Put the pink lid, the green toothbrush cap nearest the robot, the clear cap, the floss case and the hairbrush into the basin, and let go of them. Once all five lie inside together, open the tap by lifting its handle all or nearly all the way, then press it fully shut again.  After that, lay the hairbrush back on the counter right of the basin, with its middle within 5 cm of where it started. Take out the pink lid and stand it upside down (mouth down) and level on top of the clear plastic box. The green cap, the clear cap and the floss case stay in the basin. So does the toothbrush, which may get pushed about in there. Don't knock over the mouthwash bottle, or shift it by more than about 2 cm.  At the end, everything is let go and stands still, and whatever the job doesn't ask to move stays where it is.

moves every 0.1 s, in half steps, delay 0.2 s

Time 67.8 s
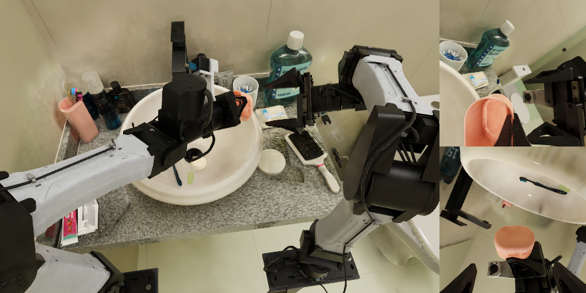C557 R526620354408535520496542409085 L516618356567528569565432465003

L500506500
L500506500
L500506500
R481508515503490505500 L500506500
R462518528502482511500 L500506500
R449526533502482511500 L500504502
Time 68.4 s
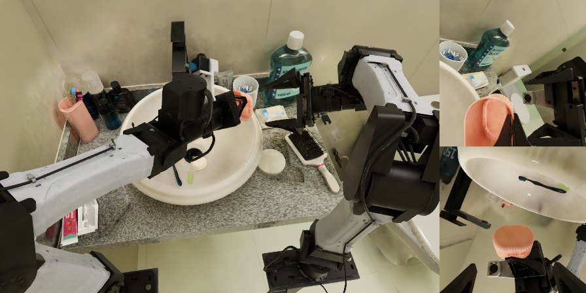C557 R526620354408535520496541409085 L516618356567528569565432465003

R450528538502486509500
R456518520505492505500
R457516504499496504500
R473516503
R486502508
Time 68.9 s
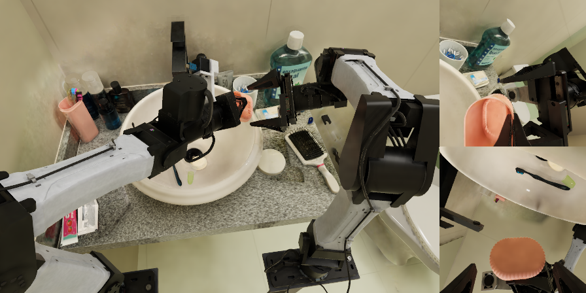C557 R516624356405530509504540409085 L516618355567529568565432465003

R497494514
R500498510
R499498508
R499500506
R499500504
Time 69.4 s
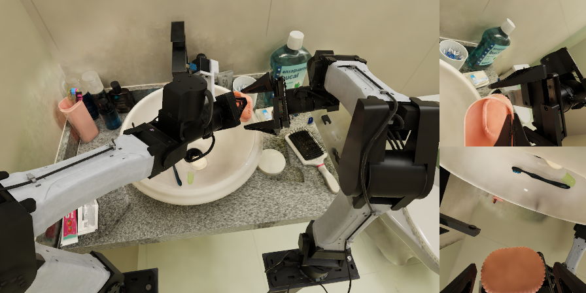C557 R514625356405530509504538408085 L516618355567529568565433465003

hold
hold
hold
hold
hold
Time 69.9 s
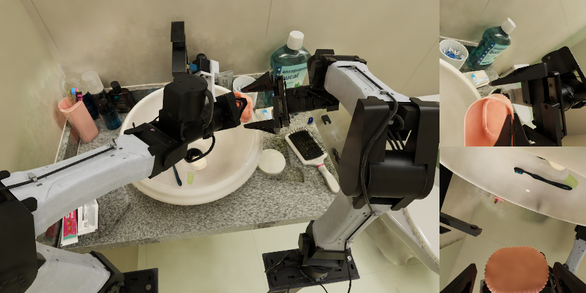C557 R514625356405530509503539408085 L516619355567530568565433465003

R500500500498500500460
R500500500498500500460
R500500500500500502460
R500500500500500500460
R500500500500500500460
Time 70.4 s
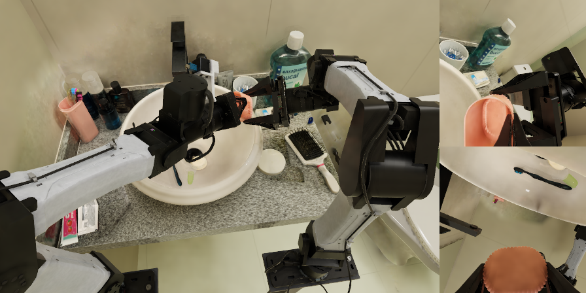C557 R513625356405530509503539408064 L516619356567529568565433465003

R500500500500500500460
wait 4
L500498500500500500522
L500498500500500500522
L500498500500500498516
hold
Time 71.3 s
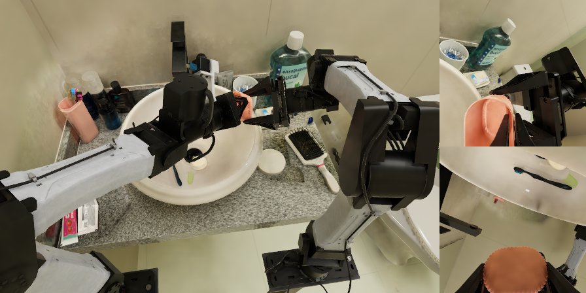C557 R513625356405530509503539408064 L516618356567529568565433465016

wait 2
R519516508509496494490 L480508478495504505500
R538534515517492487490 L461514460488510512500
R549540533540486471490 L433518455484512521500
R554544549559482458490 L410524461480512529500
R549532554582476444490 L386534457479512537500
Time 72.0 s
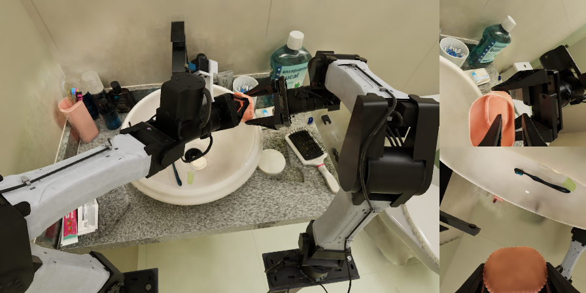C557 R515626357405531509506544410064 L513618354567532566566433465024

R550524560593472436490 L376540447478514543500
R555522565598470433490 L363530426481514545500
R558516570603470429490 L357520413486516544500
R572510582603474429490 L355518406487516548500
R584504597604478430490 L353522404484516554500
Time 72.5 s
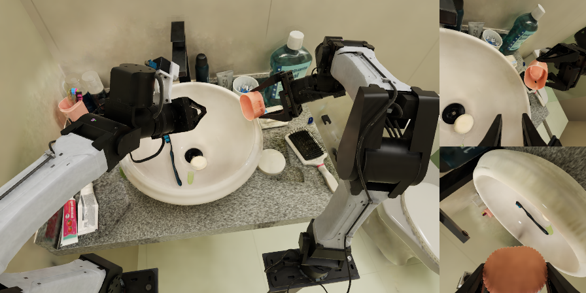C557 R523631366415551515534573441064 L488621349558552562579446471024

R593510615605482428490 L356526408483516560500
R596516630608486424490 L356526410482514564500
R580528627611486419490 L367524416482512562500
R568538618614486413490 L374520424484510562500
R552542605611486415490 L402516437487510550500
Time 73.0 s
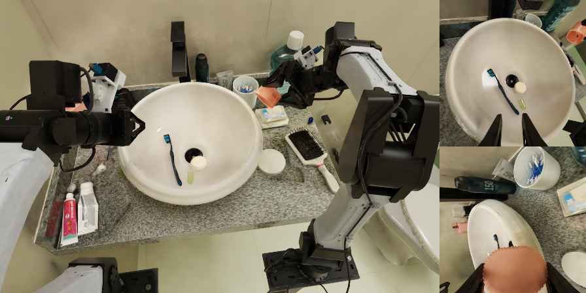C557 R535635382433564539567574493064 L455621338536571560593474475024

R538536601609486416490 L426514450489506539500
R528526591599488427490 L460510462491508525500
R527520584587490435490 L483506472493506515500
R527512576573496448490 L496502479497504508500
R526518568559498458490 L497500483
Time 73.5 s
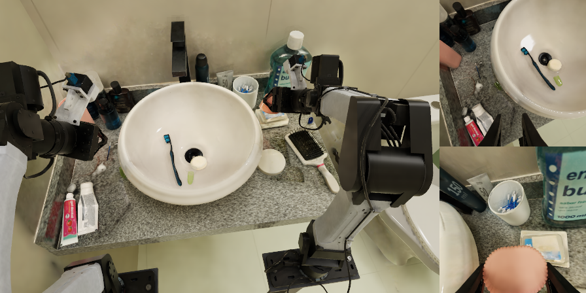C557 R540652391453561563588534533064 L438623331518581556596496474024

R523528551542502469490 L499500484
R519532540533502478490 L499500484
R517538530521504486490 L499500486
R514544523512506488490 L499502492
R514528521510506492490 L499502496
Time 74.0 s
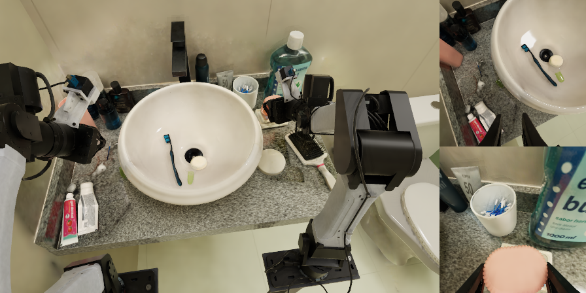C557 R541661397459553574590510542064 L437622329517582555596498472024

R513512519510506492490
R514506515507506493490
R514506515507506493490
R514506515507506493490
R514506515505506493490
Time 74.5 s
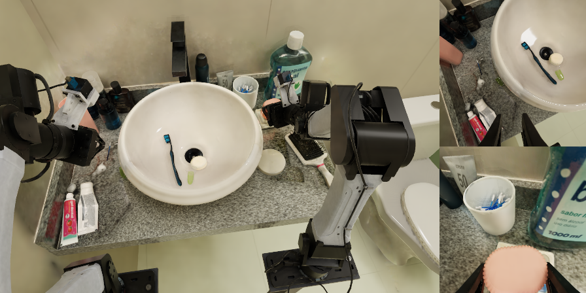C557 R541664398460552575590508543064 L437623328517582554596498473024

R512506510505506495490
R509506506503504496490
R506504503
R502504500
R502504498
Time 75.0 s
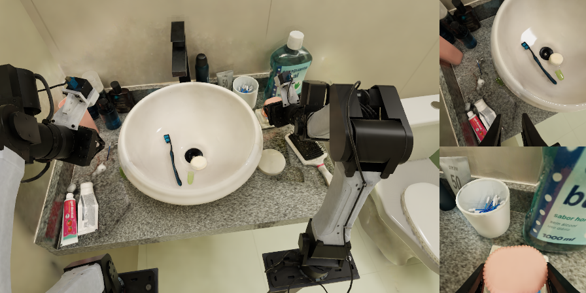C557 R543665400462551578591504541064 L437623328517582554596498473024

R500504498
R500504498
R500504498
R500504498
R500504498
R500504498
R500504498
R500504498
R500504498498500500522
R500504498498500500522
R500504498498500500520
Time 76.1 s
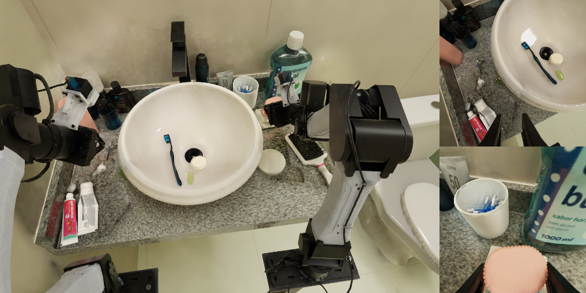C557 R543665400463550578591504541065 L437623328517582554596498473024

hold
R500492502
R500492502
R500492502
R502486478494500501500
R505478452485498503500
R510462425480496507500
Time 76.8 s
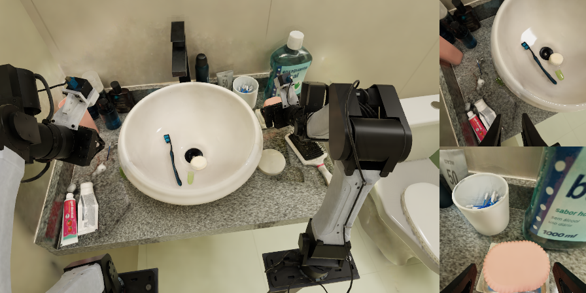C557 R543666399463552577591505541085 L437623328517582554596498473024

R515446409478496510500
R523438384475498512500
R528440361470500511500
R531442345471502505500
R533446343469504500500
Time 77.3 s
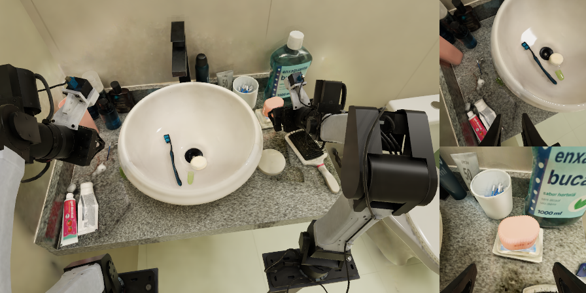C557 R548657385463559572592511539085 L437623328517582554596498473024

R522446360475506493500
R513444376480508488500
R490440413490502486500
R480432445499498486500
R481454470500496490500
